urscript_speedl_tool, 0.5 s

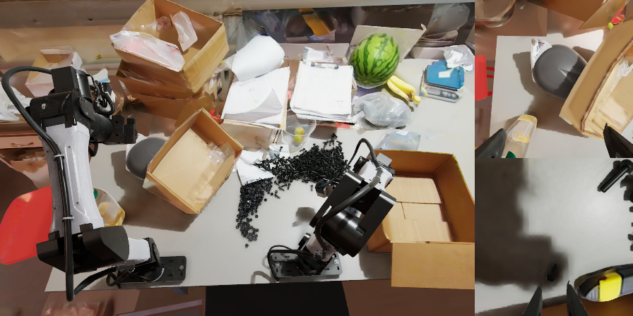R 331 826 338, 0 100 0, 49 0 87, 22. L -328 553 440, -4 88 48, 100 1 6, 92. Camera 865, -2 83 55, 100 2 0

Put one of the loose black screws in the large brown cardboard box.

speedl(in_tool([-0.001, 0.000, 0.000, 0.00, 0.00, 0.00]), a=5) # right
rq_move(194) # right
speedl(in_tool([0.000, 0.000, 0.000, 0.00, 0.00, 0.00]), a=5) # left
rq_move(0) # left
